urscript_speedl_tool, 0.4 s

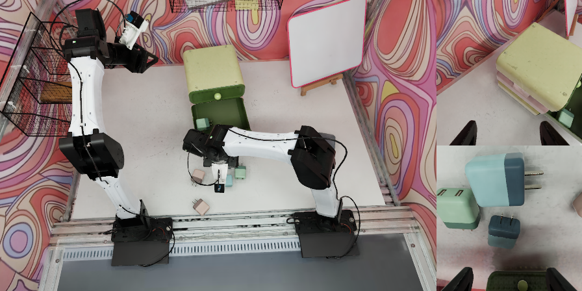R -2 852 405, 8 94 33, -100 7 7, 67. L -227 591 636, 55 59 59, 74 -3 -67, 60. Camera 933, -2 88 47, 100 2 0

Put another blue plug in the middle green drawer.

speedl(in_tool([0.003, 0.001, 0.000, -0.01, 0.00, 0.00]), a=5) # right
rq_move(72) # right
speedl(in_tool([0.000, 0.000, 0.000, 0.00, 0.00, 0.00]), a=5) # left
rq_move(95) # left
